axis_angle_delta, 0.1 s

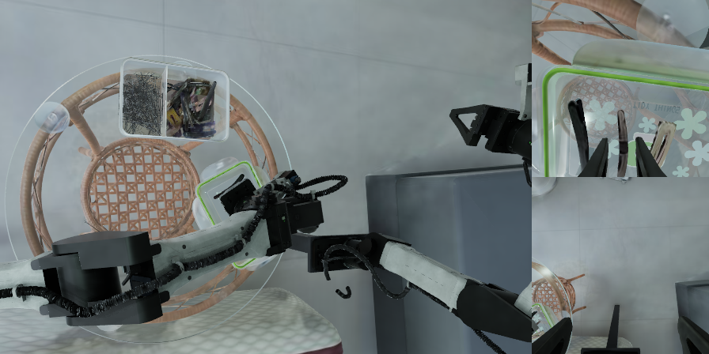R 274 -445 413, 47 0 -88, 0 -100 0, 94. L 119 -120 119, 15 -19 -97, -81 -59 -1, 25. Camera 142 202 898, 3 -44 -90, 1 -90 44

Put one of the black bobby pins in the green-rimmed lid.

right position: 0.0 0.0 0.0; gripper: 9.4
left position: 0.0 0.3 2.5; rotation: -0.21 0.01 -0.98 2.9; gripper: 2.7
